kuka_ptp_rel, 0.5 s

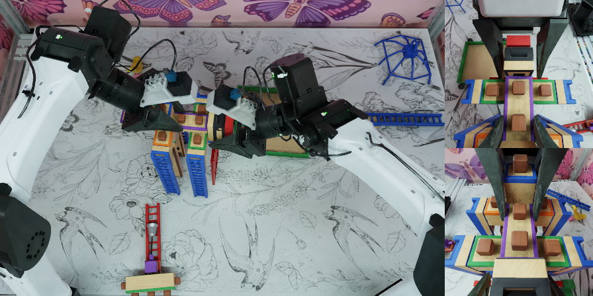R joints 29 97 74 -22 -45 -36, 324 13 211, 8 86 -50, 100 -10 -1, 54. L joints -16 108 105 -78 44 76, 334 84 240, -8 -70 -71, -99 11 1, 31. Camera 3 2 866, 40 0 -92, 0 -100 0

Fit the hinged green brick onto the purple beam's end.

R: PTP_REL {A1 -0.05, A2 0.00, A3 -0.01, A4 -0.12, A5 0.14, A6 -0.16}
R: GRIP(55.4)
L: PTP_REL {A1 0.13, A2 -0.10, A3 -0.34, A4 0.33, A5 0.78, A6 0.10}
L: GRIP(61.5)
